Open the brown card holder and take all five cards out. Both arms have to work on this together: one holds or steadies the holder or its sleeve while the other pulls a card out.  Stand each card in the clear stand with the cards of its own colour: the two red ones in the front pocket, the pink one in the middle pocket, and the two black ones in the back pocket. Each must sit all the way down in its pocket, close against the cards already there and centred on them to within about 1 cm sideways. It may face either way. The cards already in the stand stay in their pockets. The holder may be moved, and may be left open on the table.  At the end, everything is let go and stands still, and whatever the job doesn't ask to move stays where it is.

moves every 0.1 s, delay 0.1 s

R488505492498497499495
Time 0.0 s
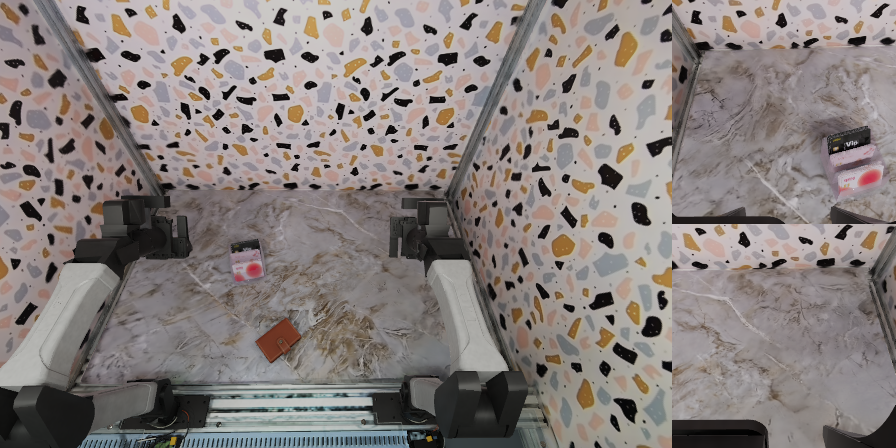C551 R553668366499570571600501500074 L398670359497569573600500504073

R475509485496494498495
R465514478494491498500
R475517479493495498500
R479526475489496497500
R478532470487496496500
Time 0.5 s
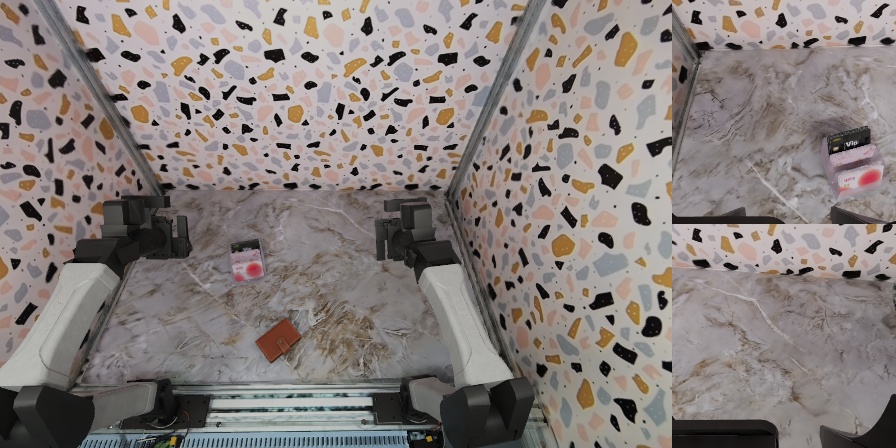C551 R542666364492568573599500511068 L398670359497569573600500504073

R472536465485495496500
R480532469486496496500
R482530470487497496492
R480531469487497495492
R474534465486495494500
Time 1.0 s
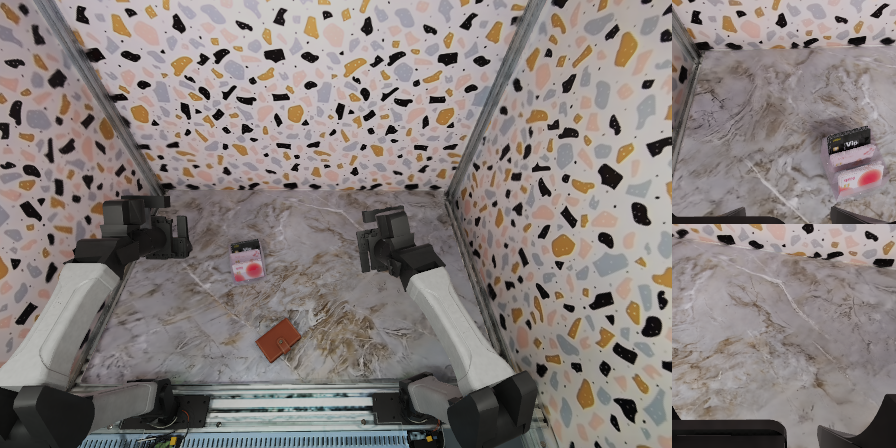C551 R530670358487572568598498521061 L398670359497569573600500504073

R483531470487497495500
R485531471487498494495
R483533471486497493495
R475536467485495492500
R484535473486497492500
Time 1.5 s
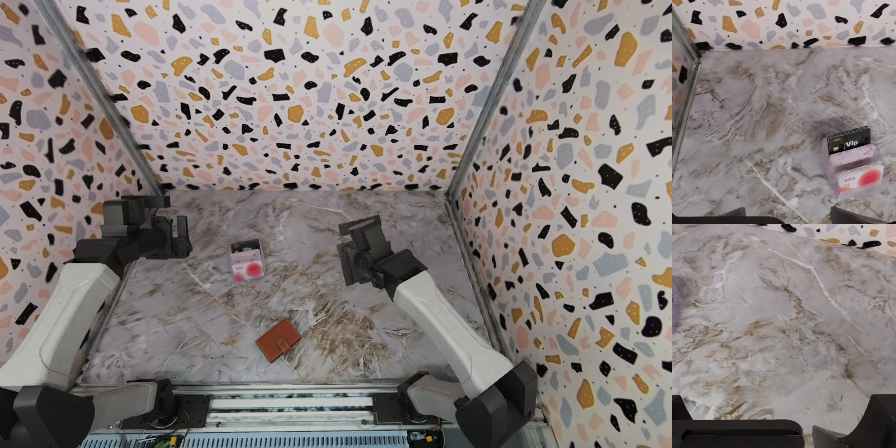C551 R517673350481576562595498532055 L398670359497569573600500504073

R486534474487498492496
R484533473487497492500
R477535469487495491500
R484532474488496491500
R485529475488497491500
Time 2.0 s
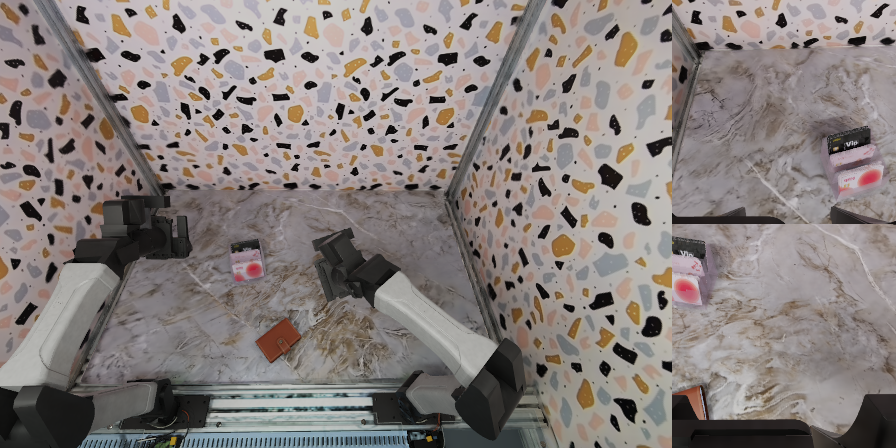C551 R504680342477582553591498542051 L398670359497569573600500504073

R483527475489496492500
R476528473489495491500
R482521478491496493500
R482519480492497493492
R480519479492496493492
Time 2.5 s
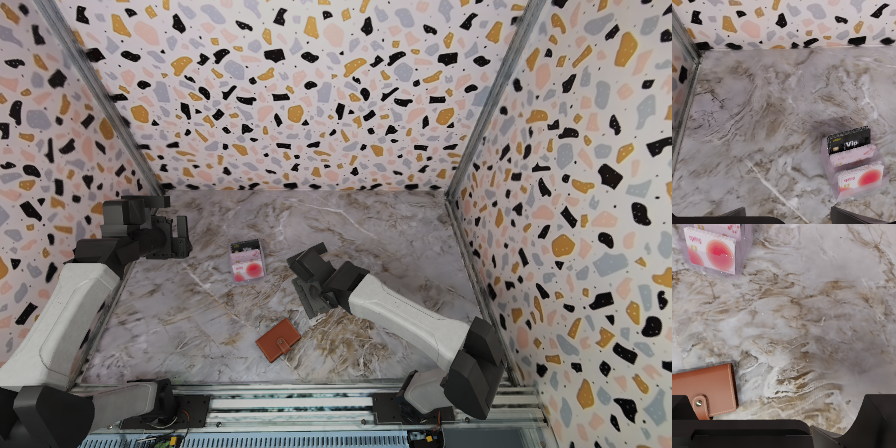C551 R494686334477587544586498550048 L398670359497569573600500504073

R473522475491494493500
R482521478491495493500
R483521478491496493495
R479520476490495493495
R472522473490493493500
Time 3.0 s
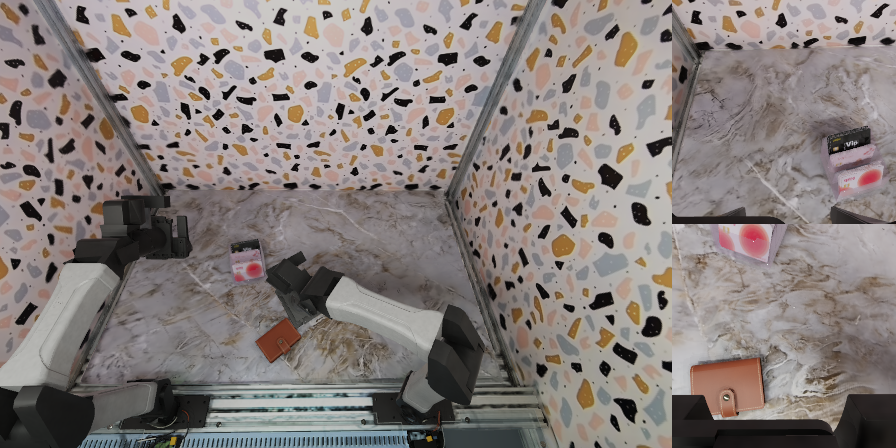C551 R483690328476589538582498557038 L398670359497569573600500504073

R481521476491494493500
R486525479491495493500
R489526482491496493500
R487528484491496493500
R488527483491496494500
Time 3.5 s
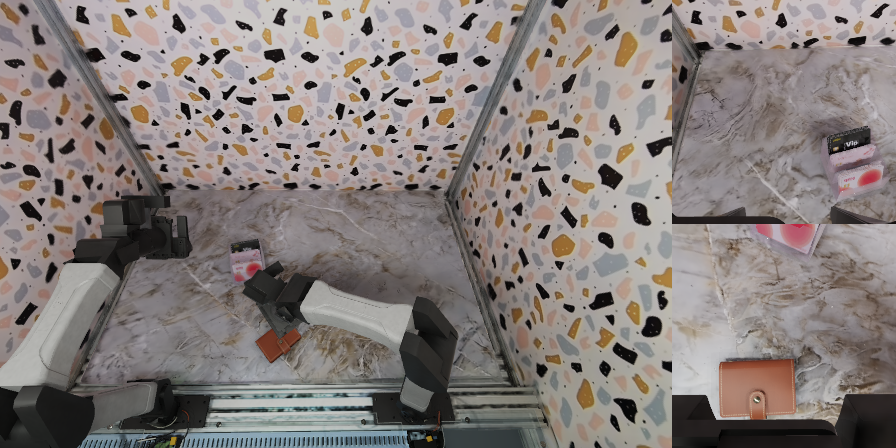C551 R473695323476592532577498564037 L398670359497569573600500504073

R492525487493497495500
R494522491495499497500
R495521494496499498500
R495521494496500498500
R497524493496500497500
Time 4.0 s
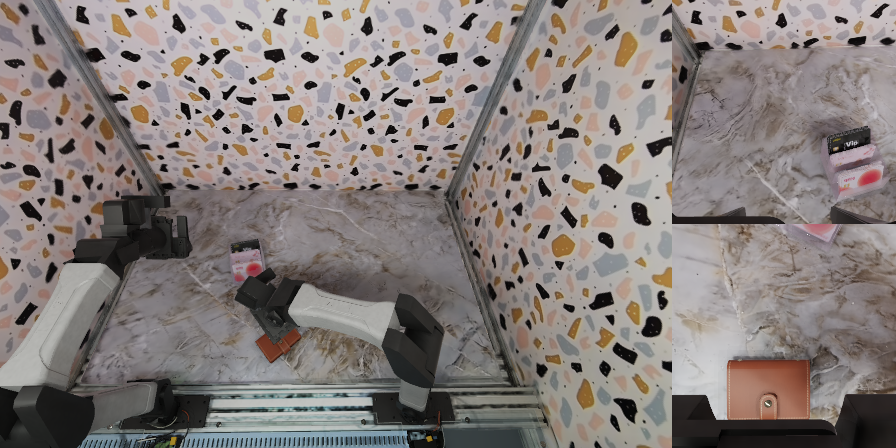C551 R470699321477593528575498566037 L398670359497569573600500504073

R498526493495500496500
R499527492495500496500
R501525492495500496500
R503522491495499496500
R505521491495499495500
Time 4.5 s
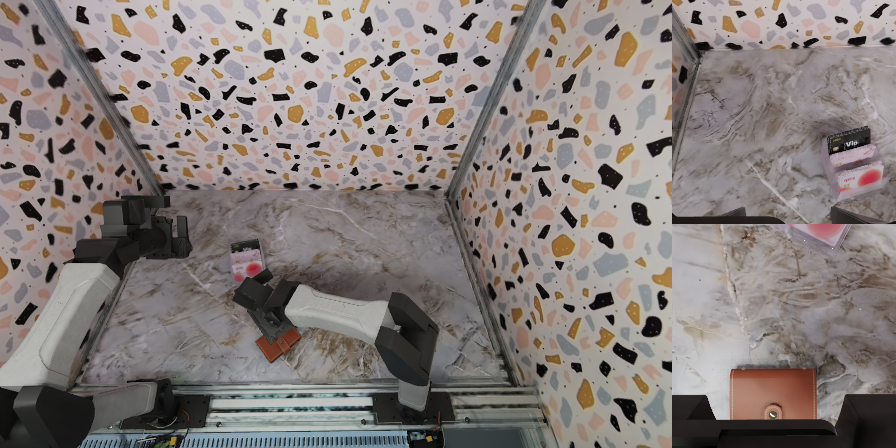C551 R467701322476593529575499566037 L398670359497569573600500504073

R506522490495499495500
R507522490495500494500
R507522490495500494500
R508522490495499494500
R508522490495499494500
R508522490495500494500
R508522490495499494500
R508522490495499494500
R508522490495500494500
R508522490495500494500
R508522490495500494500
R508522490495499494500
R508522490495499494500
R507519491495499494500
R506515493496500496500
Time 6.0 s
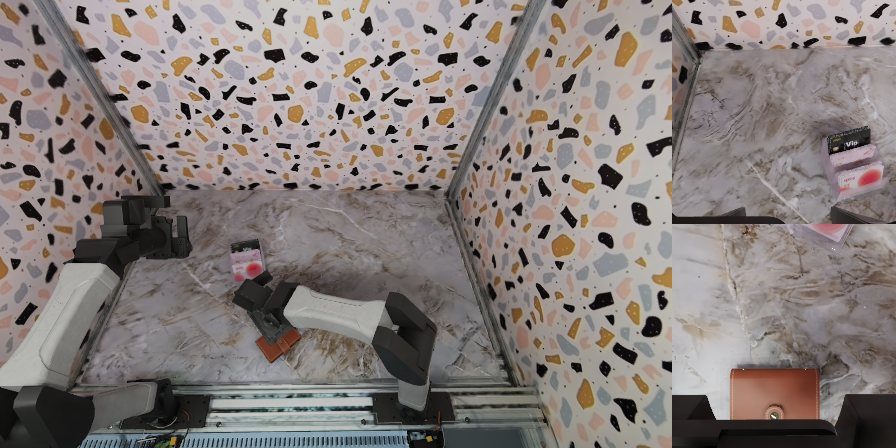C551 R467703322477593527575499566037 L398670359497569573600500504073

R506513493497500496500
R506513493497500496500
R506513493497500496500
R506513494497500496500
R506513494497500496500
R506513494497500496500
R506513494497500496500
R506513494497500496500
R506512494497500497500
R504508495497500498500
R501503498
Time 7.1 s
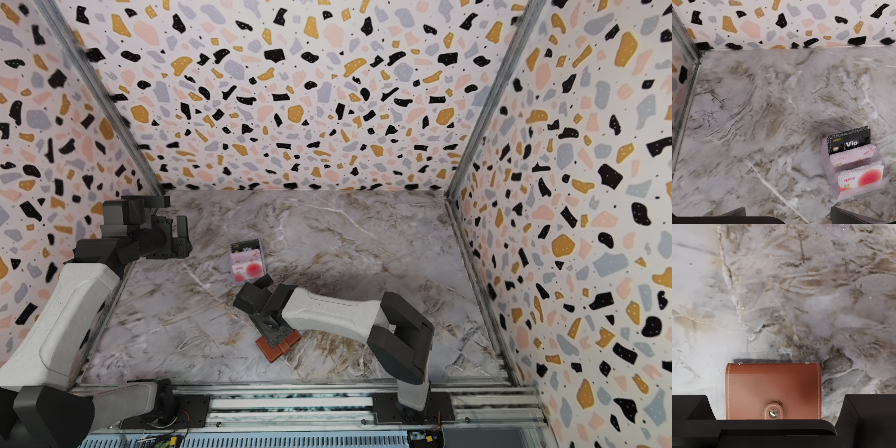C551 R468706320480595525575498566037 L398670359497569573600500504073

hold
hold
hold
R497506499
R495510498
R495511497
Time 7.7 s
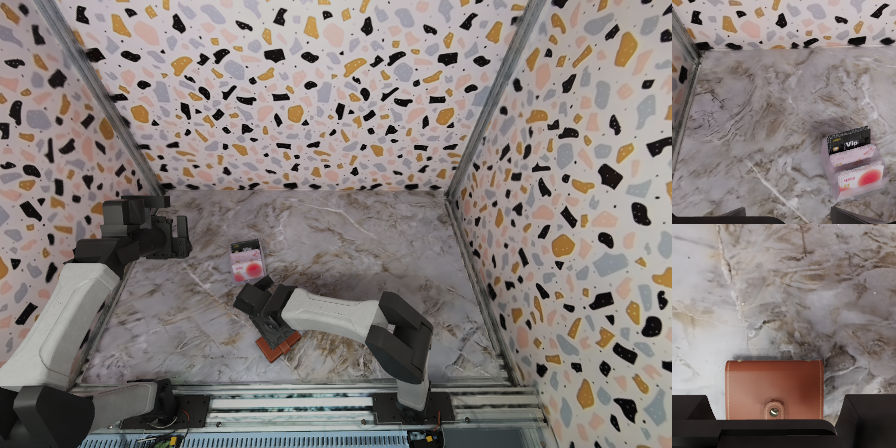C551 R468707320480595524575499566037 L398670359497569573600500504073

R496509497
R497505498
R497506500
R498508501
R499509500
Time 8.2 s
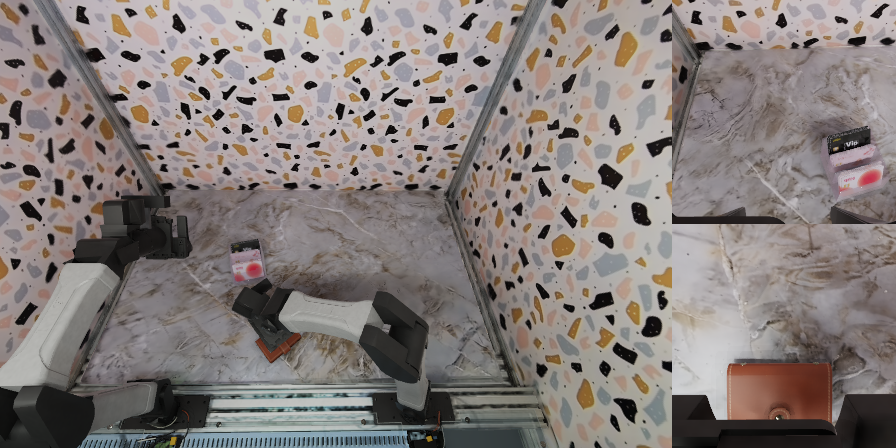C551 R467710319480595524575499566037 L398670359497569573600500504073

R499510500
R499510500
R498510501
R499508501
R498505501
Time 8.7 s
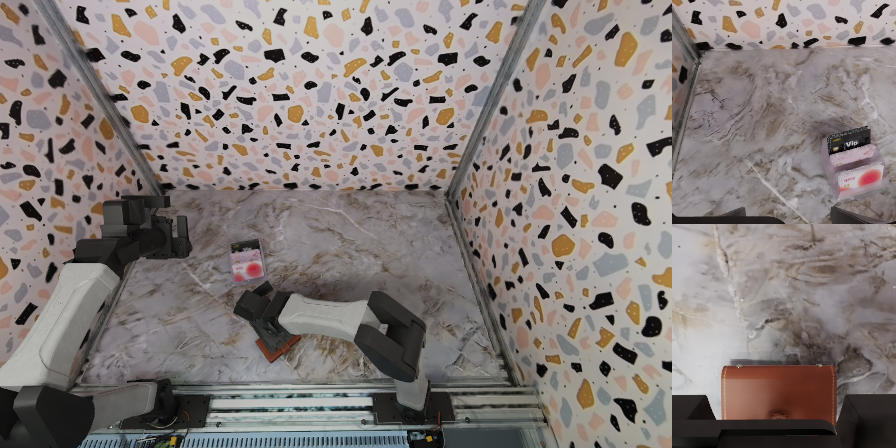C551 R467714319480595524575499566037 L398670359497569573600500504073

R498503501
R499503501
R498503501
R498503501
R498503501
R498503501
R498503501
R498503501
R498503501
R499503501501500500473 L512505492499500494494
R498503501501500500473 L524510484497501487494
R501503502501500499485 L527511481497501486500
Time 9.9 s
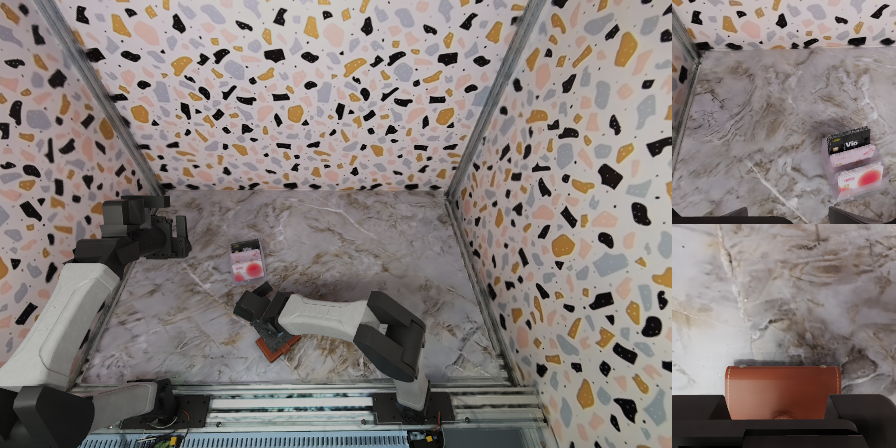C551 R467714318479595523575500566022 L399669359497568573600499505066

R502503501501500499493 L535518475495502482495
R502503501501500499493 L540524472493502479492
R502503501501500499493 L536525475492502481500
R502503501 L538523475492502480496
R502503501 L541522475492501478492
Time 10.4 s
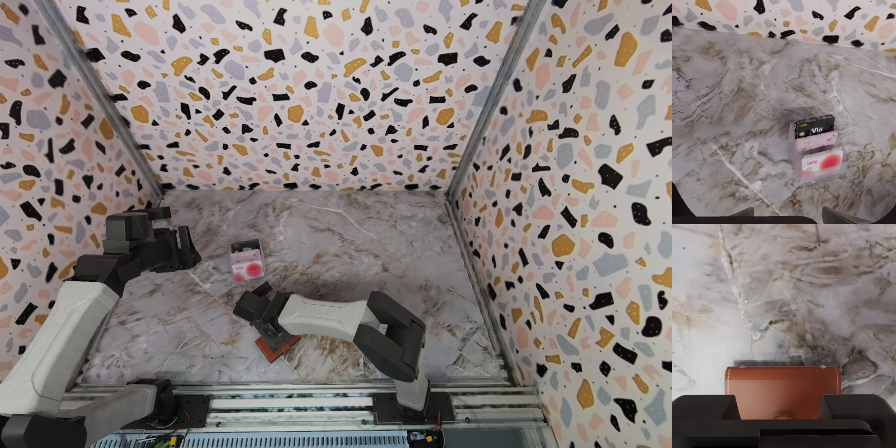C551 R466714319479595523575500566018 L410672351510569572598481504055

R502503501 L537520477493501480500
R502500501 L538519476493501479496
R502496502 L540518476494501478491
R502495502 L536517478494501481500
R508495505501493499490 L537518477494502480495
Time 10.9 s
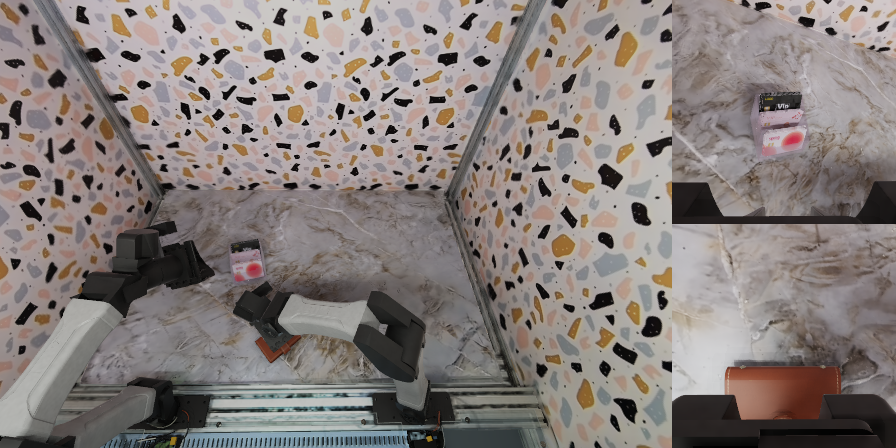C551 R466714319479595523575500566018 L422677343526569568592461505041

R514495509501486499490 L539517477494501478492
R516495510501484499490 L534517479494501481500
R521495513502481499490 L536516477493501480495
R525495517502479498490 L538515478494501478491
R524496517503481498490 L534515480494501481500
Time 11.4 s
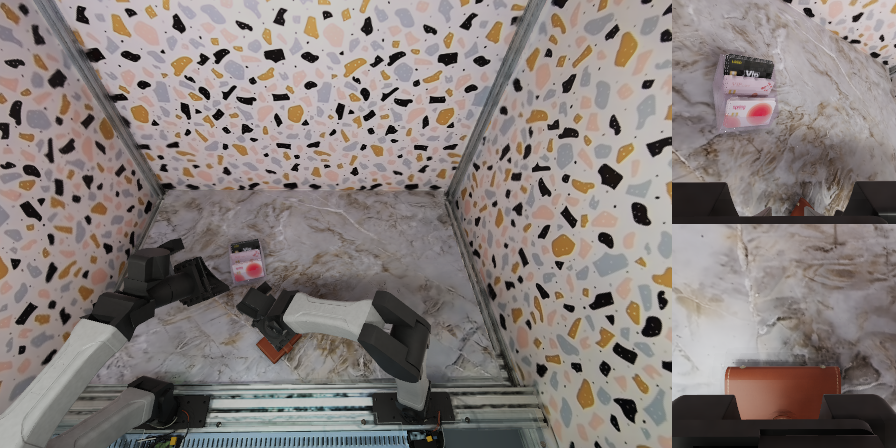C551 R468714319474595518565503576018 L435682335541564565582443505025

R527496519503480497490 L535516479493501480496
R529496520504478497490 L537515480494500478491
R527497519504481497490 L532514482494500481500
R530497520504479497490 L534516483493500479496
R531496520504477497490 L537515488494499477492
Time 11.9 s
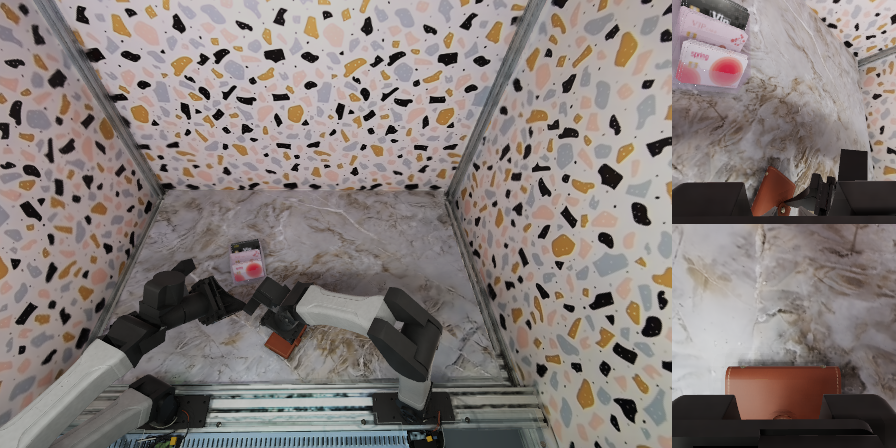C551 R473713323468594510543505590018 L449687326557556560566426507013

R529497518504481496490 L530515490495499481500
R531497519505479496490 L528516494496498487500
R533496517504476496490 L529513501499497491500
R537496519504473496490 L533521504499497495500
R540496520504472496490 L531530506498496497500
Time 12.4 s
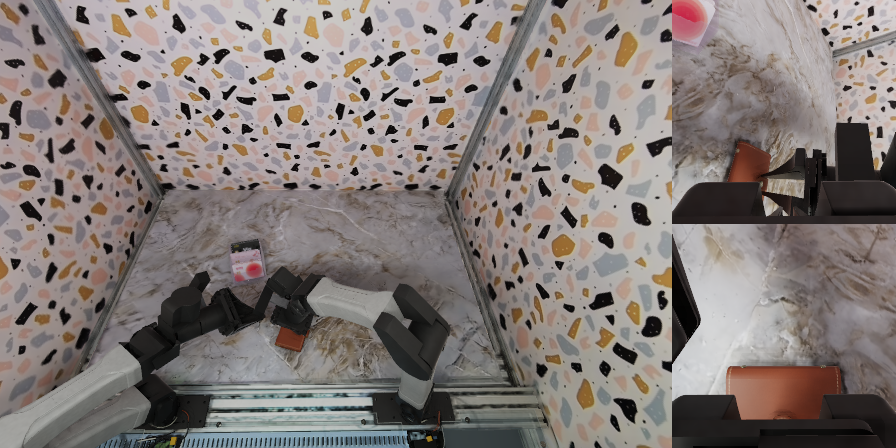C551 R478714328465594504522504597018 L461690322568548556554416507009

R539496516503472495490 L526532510498494499500
R537495512503474495490 L521527511500494498500
R533495509502477495490 L518518512502495497500
R528495506502484495490 L511511509502495497500
R523495503502490495490 L508512506501496498500
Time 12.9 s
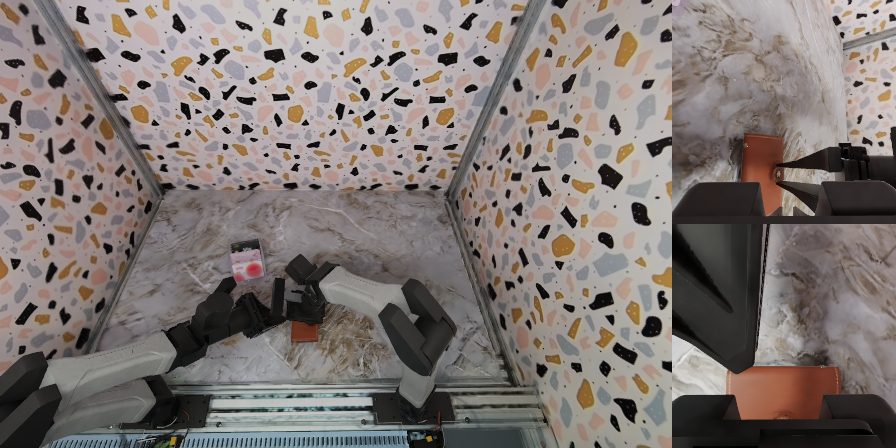C551 R485714333464593495493503600018 L472701325567550555554417510009

R520495503502495494490 L507513503500497499500
R519495502502497494490 L507517501
R519495502502498494490 L506517500498498500500
R519495502502498494490 L505514500
R519495502502498494490 L505513500
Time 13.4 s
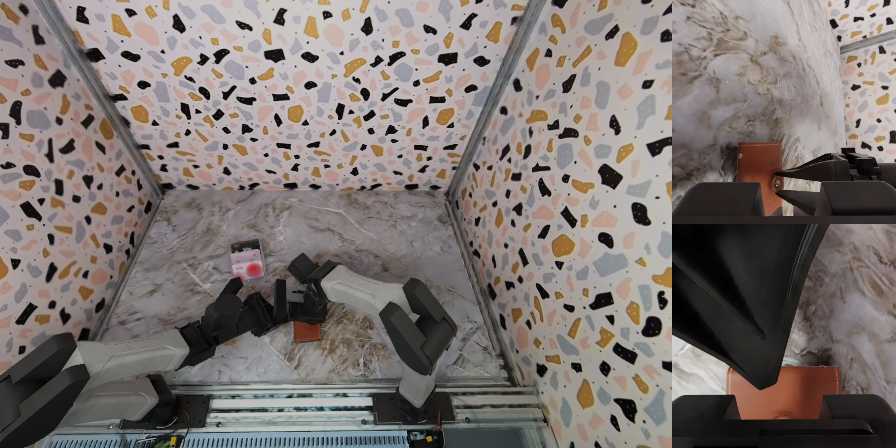C551 R485714333463593494489502599018 L475703327567548557553416509009

R519495502502498494490 L505513500
R519495502502498494490 L505514499
R518495502502498494490 L502511499
R518495502502498494490 L501508498
R517495502502499494490 L500506498
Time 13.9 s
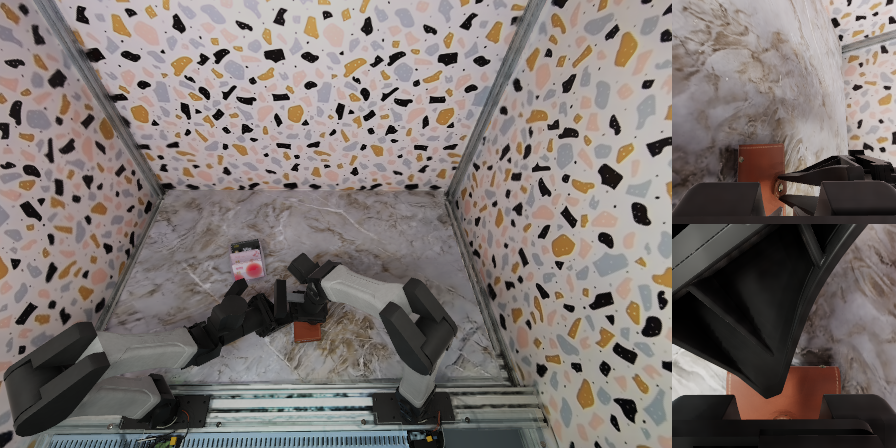C551 R486714333464593493487502599018 L478705327567548557553415509009

R517495501501499494490 L499507498
R517495501501500494490 L499508498498499501500
R517495501501500494490 L499509497497499501500
R517495501501500494490 L499509497497499501500
R517495501501500494490 L499509497497499501500
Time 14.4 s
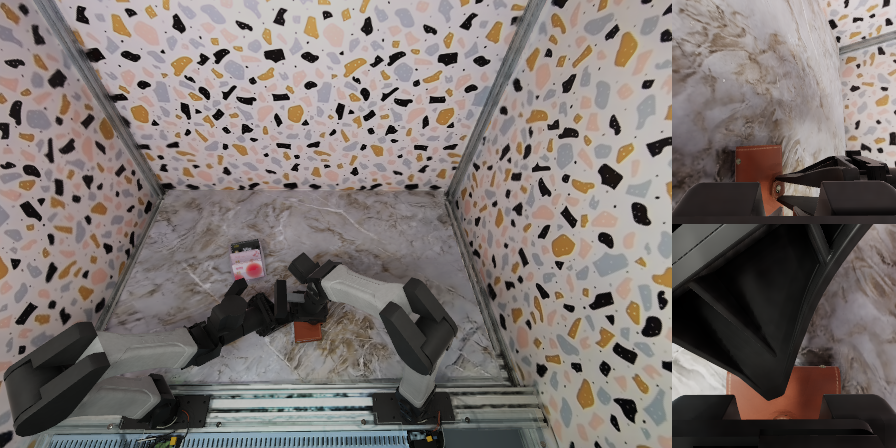C551 R486714334464593493487502599018 L478705328567547558552415509009

R516495501501500494490 L499509497497499501500
R516495501501500494490 L499509497497499501500
R516495501501501494490 L499508497
R516495501501501494490 L498506498
R516495501501501494490 L498504499
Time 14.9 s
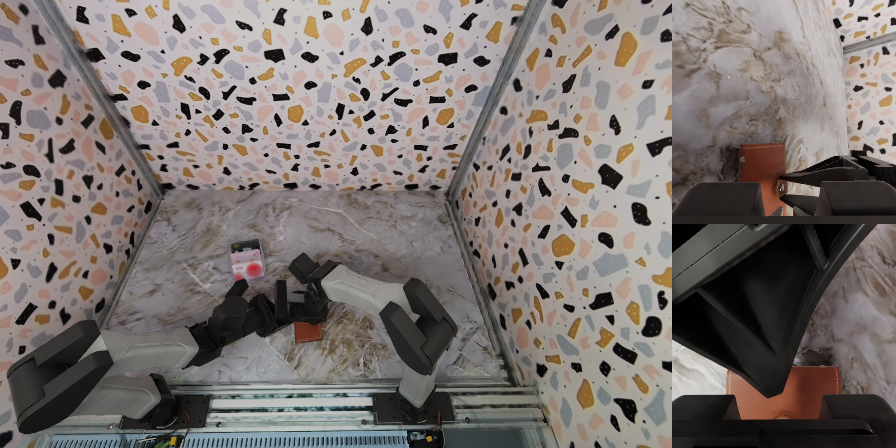C551 R486714334464593493486502599018 L478706327566548557552415511009

R516495501501501494490 L498504499
R516495501501501494490 L498504499
R515495501501501495490 L498504499
R510495500501501496490 L498503499
R504495499 L498503499
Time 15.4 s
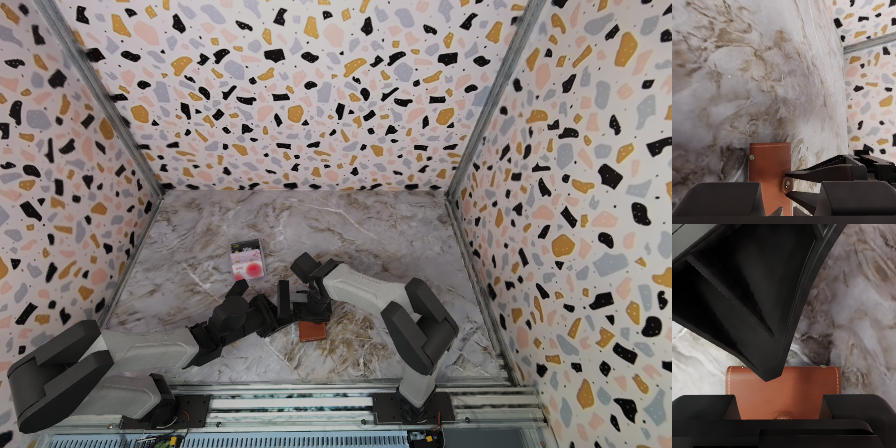C551 R490714334469595494487502599018 L478706327566548557552415511009

R498495498 L498503499
R496495498 L498503498
R495495498 L498503498
R495495498 L498503498
R495495498500499503490 L498503498
R494495499500499503490 L498503498
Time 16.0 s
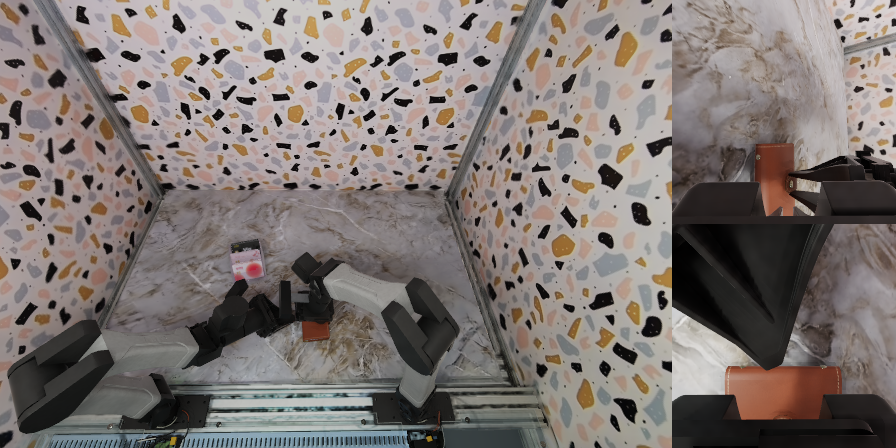C551 R492714334471596495487502599018 L478706327566548557552415511009

R494495499500499503490 L498503498
R494495499500500504490 L498503498
R494495499500500504490 L507505501
R493495499500500504490 L516508503
R493495499500500504490 L523509506500500500500
R493495499500500504490 L529501512502499497500
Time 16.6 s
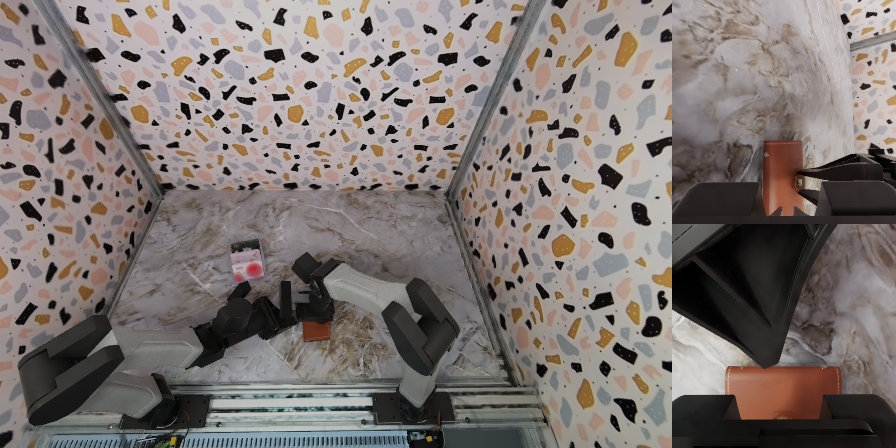C551 R492714334472596495487502599018 L479711326565552556555417513009

R493495499500500504490 L530491517504498494500
R493495499500500504490 L528487517505498493500
R493495499500500504490 L520491514505499494500
R490495499500499505490 L515496511504499495500
R488495498500499506490 L511500510503499496500
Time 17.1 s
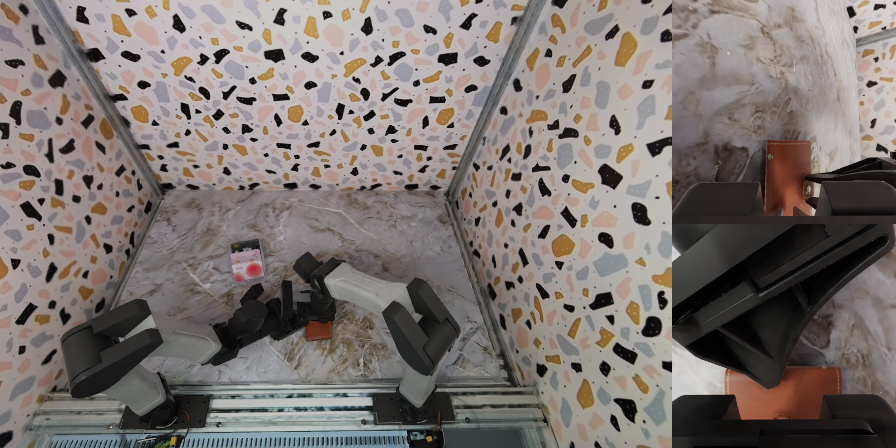C551 R494714335474596495489502599018 L486714328566550556554416513009

R487496498500498506490 L508504508502499498500
R485496497499498507490 L505508506
R483496496499497507490 L502512505
R481496495499497508490 L501512504
R480496494498497509490 L499512503
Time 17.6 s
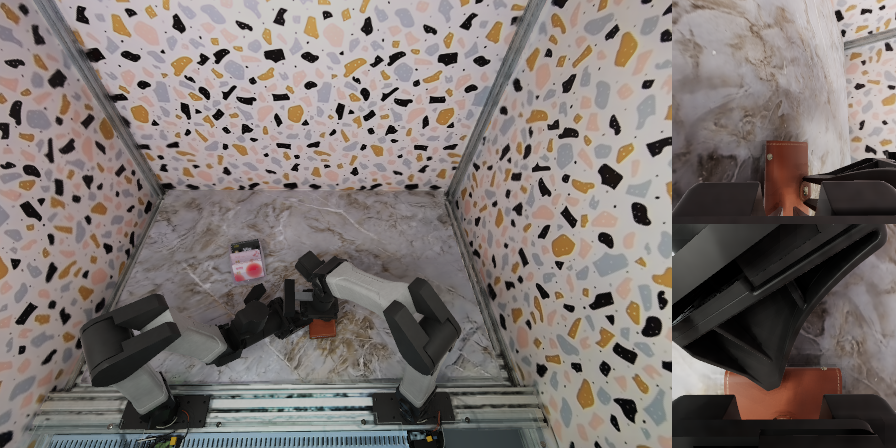C551 R496714336477597498491500600018 L489714330568545558548413510009

R478496493498497510490 L498512502499499504500
R477496493497496510490 L497512501499499504500
R477496493497496510490 L497512502499499504500
R477494493497496510490 L497512502498499505500
R477492493497496510490 L497512501498499505500
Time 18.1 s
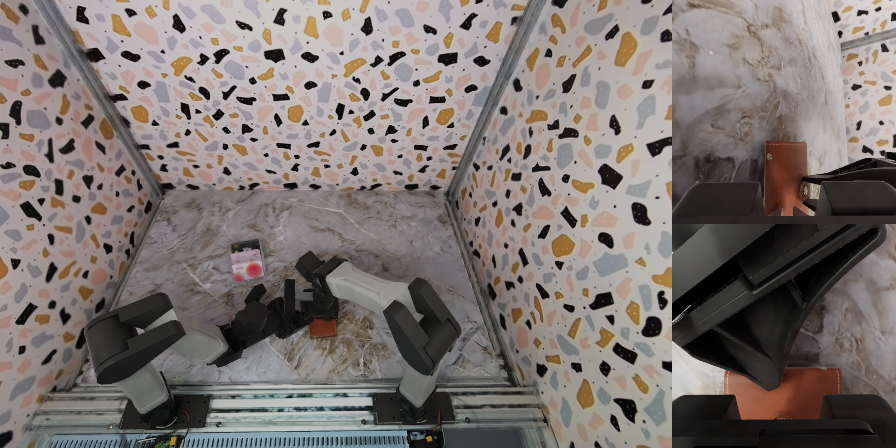C551 R496714336477597498491500600018 L489714330569544558548413509009

R477490493497496510490 L497513501498499505500
R477487493497496510490 L497512501498499505500
R476485493497496510490 L497512501498499505500
R476483493497496510490 L497512501498499505500
R477485493497496510490 L497512501498499505500
R477486493498496510490 L497513501498500505500
R477487493498496510490 L497512501498500505500
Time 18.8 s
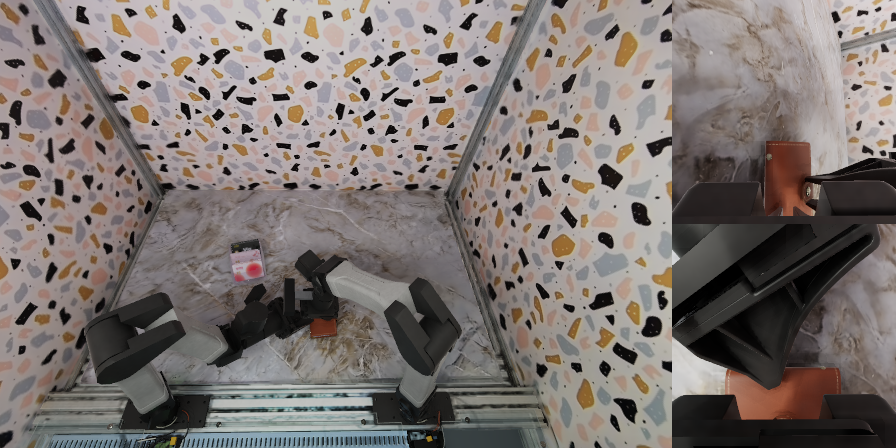C551 R496713336478597498491500600018 L489714330569544558548413509009

R477487493498496510490 L497512501498500505500
R477487493498496510490 L497512501498499504500
R477487493498496510490 L497512501498499505500
R477488493497496510490 L497512501498499505500
R478489493497497510490 L497512501498500505500
R479492493497497509490 L497512501498499505500
R482497494497497508490 L497511501498500504500
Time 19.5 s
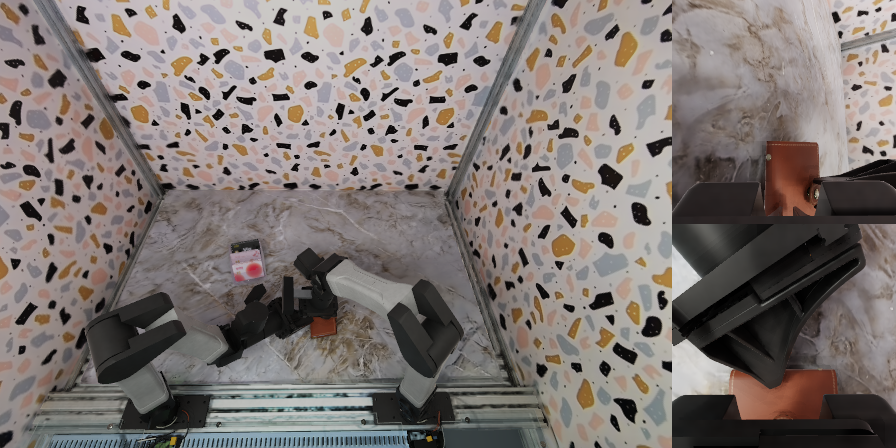C551 R495709336475597498490499600018 L489714330568544558548413510009

R484503494497497506490 L497511501498500504500
R485506494496497506490 L497511501498500504500
R486506495496497506490 L498511501498500504500
R490506497496497505490 L498505501498500504500
R495505499496497506490 L498499502498500504500
R498506500496497506490 L499494503498500504500
R501507501496498505490 L501490504498500504500
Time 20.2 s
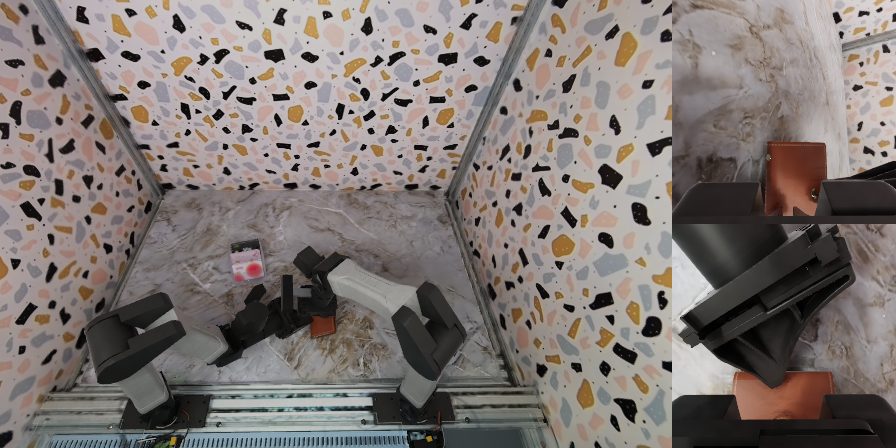C551 R494707336472596498489499599018 L489714330568545558549413510009

R505511501497499503490 L505488505499501503500
R508516502 L509487507
R509518501 L511488507
R511521501 L512490507
R509519501 L511493507
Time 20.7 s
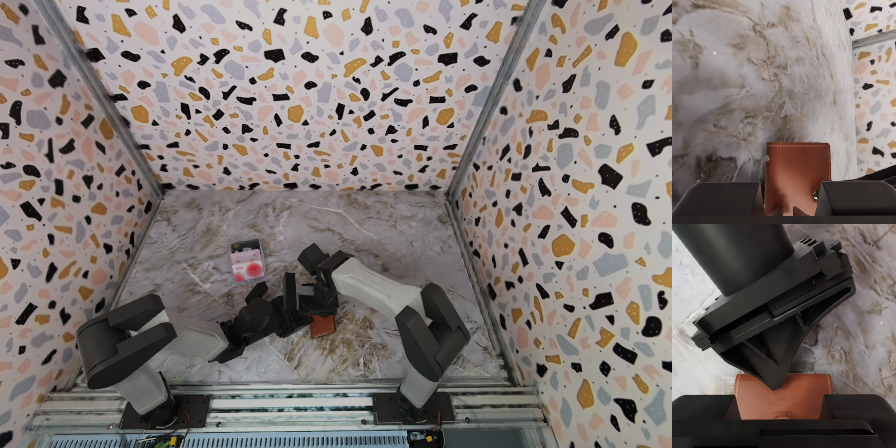C551 R494707336468595496488500599018 L489714330566549557552416513009

R507518501 L511497507
R506516501 L510500507
R505515501 L509503506
R503515500 L507504505
R502515499 L506507504
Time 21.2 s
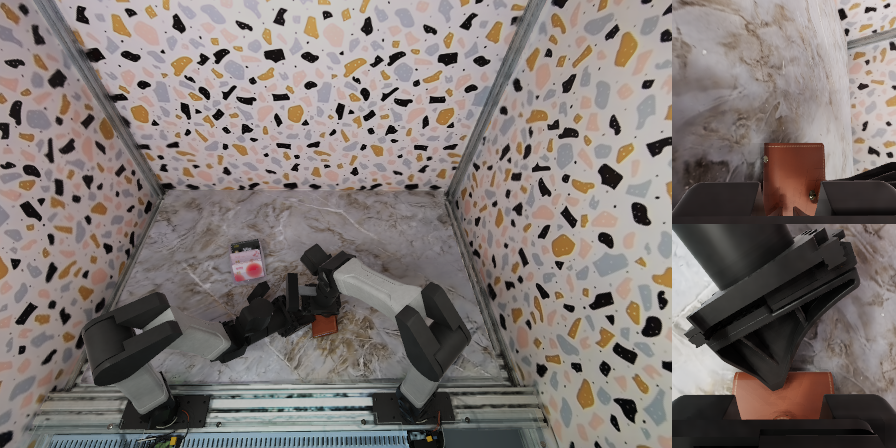C551 R496708337469595497488500599018 L491714331567547557550414511009

R501514498 L504510503
R500514498 L503511503
R499514498 L502512502499500503500
R498514497497499501490 L501512502499500504500
R498514497497499502490 L501512501499500504500
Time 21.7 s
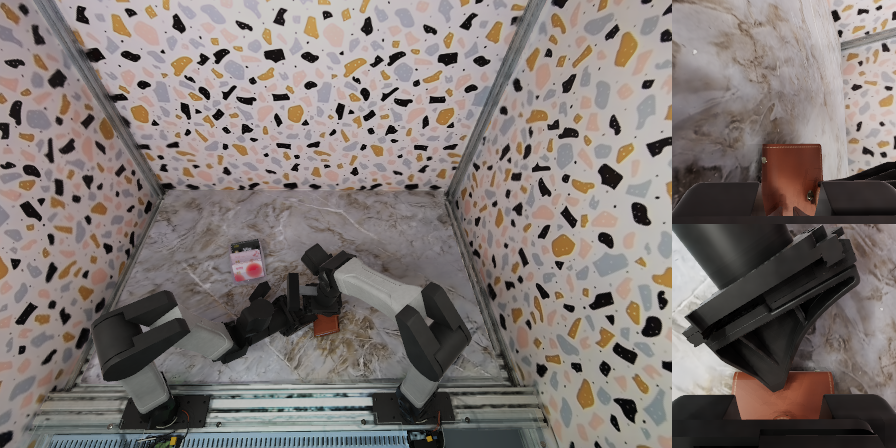C551 R497708337471596498489499599018 L492714332569544558548413509009

R498514497497499502490 L500512501498500504500
R497514497497499502490 L500512501498500504500
R497514497497499502490 L500512501498500505500
R497514497497499502490 L500512501498500505500
R497514497497499502490 L500512501498500505500
R497514497497499502490 L500512501498500505500
R497514497497499502490 L496505501498500505500
R497514497497499502490 L493499500498500505500
R497514497497499502490 L490494500498501505500
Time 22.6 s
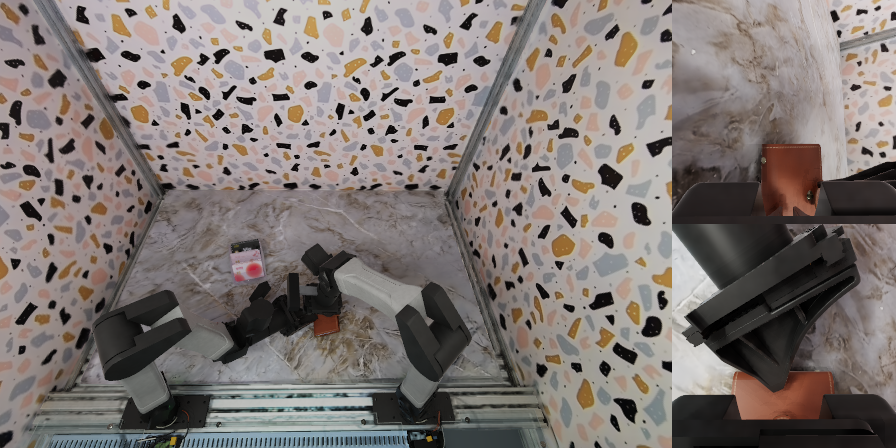C551 R497708337470596497489499599018 L492714332569544558548413509009

R498513497497499502490 L488490500498501505500
R500511499 L489489500499501503500
R503508502 L489489501
R506508505501501495490 L489490502
R508509506501502494490 L488491501
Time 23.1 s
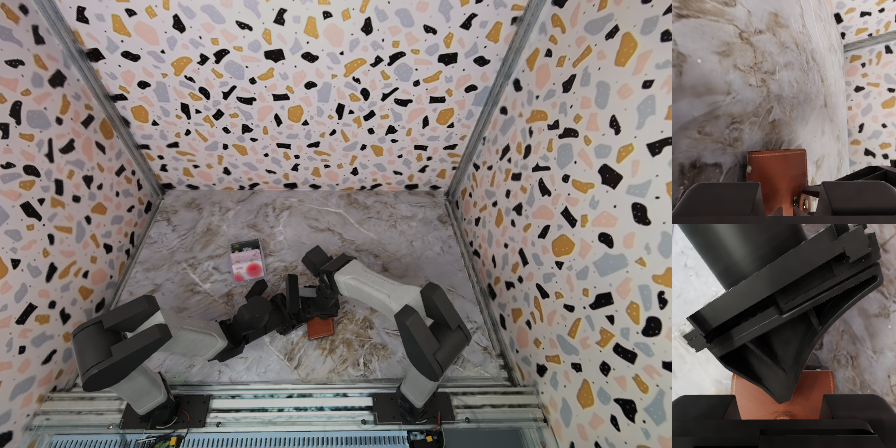C551 R493709335463593493486501599018 L489711331567547558550414511009

R509509507501502493490 L489492499500503502500
R508510506501502493490 L492495497500503502500
R506511506501502493490 L494497495500504501500
R506510506502502493490 L496498495499504501500
R508509507502503493490 L496498495500504501500
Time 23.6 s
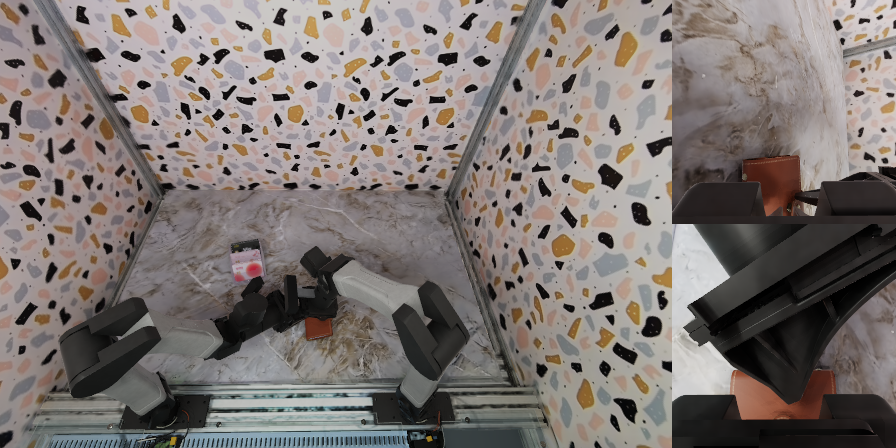C551 R492710335463593493485502599018 L487710333566547559551415512009

R510508508502503493514 L496497496500503501500
R511507508502504493512 L497496497500503500500
R511508508501504492510 L497496497500503500500
R512508507501504492500 L497495497500503500500
R512507507501504492500 L497495497500503500500
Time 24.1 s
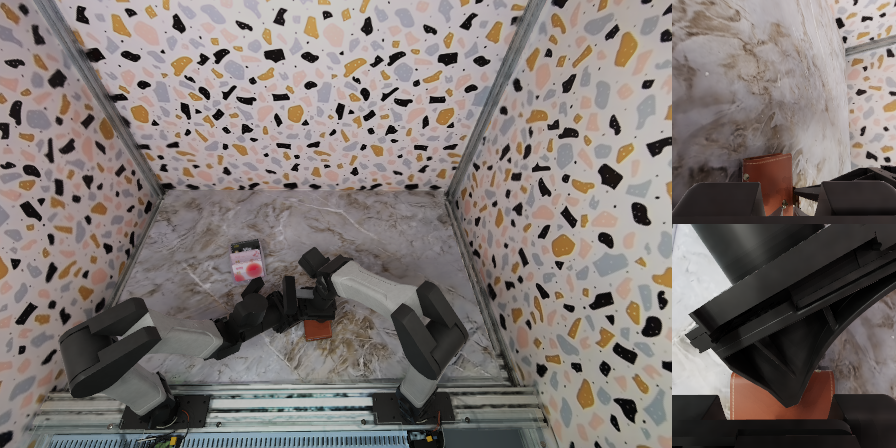C551 R491710335463593493484501599029 L487710332565548559551415512009

R512507507501504492500 L497495497500503500500
R512506508502504493500 L497495497500503500500
R512506508502504493500 L497495497500503500500
R512506507501504492500 L498495498
R512507507501504492500 L498497498
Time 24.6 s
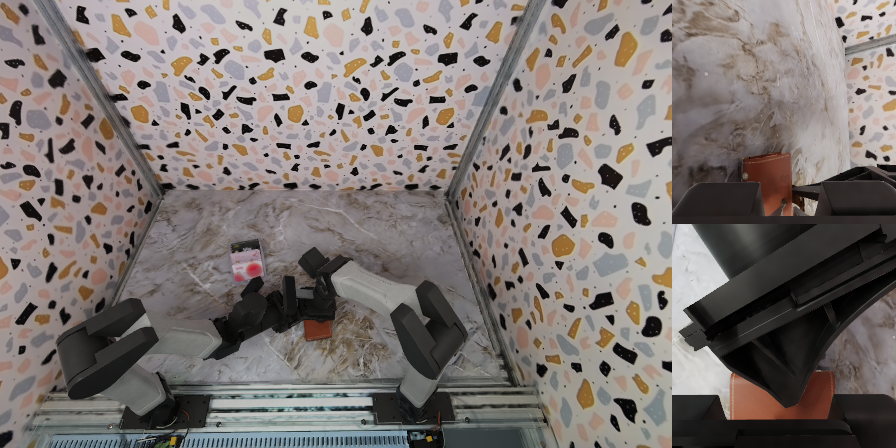C551 R491711335463593493484501599029 L487710332566548558551415512009

R512506507501504492500 L498498498
R512507507501504492500 L498497498
R512506507501504492500 L498496499
R512506507501504492500 L498496499
R512506507501504492500 L498496499
R512506507501504492500 L498496499
R512506507501504492500 L498496499
R512505507502504493500 L499497498
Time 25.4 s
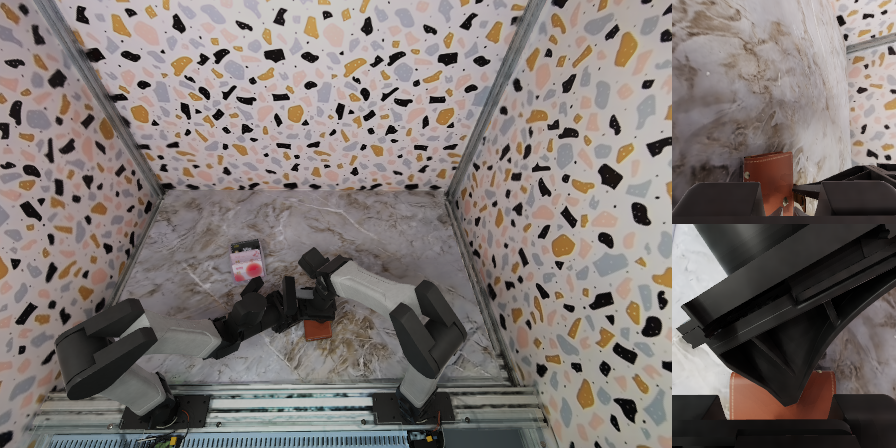C551 R491711335463593492484502599029 L486709332566548558552415512009

R511502507503503494500 L500499498
R509499506502503495500 L500501498
R507499505502502496500 L499502498
R507499505502502496500
R507499504502502497500
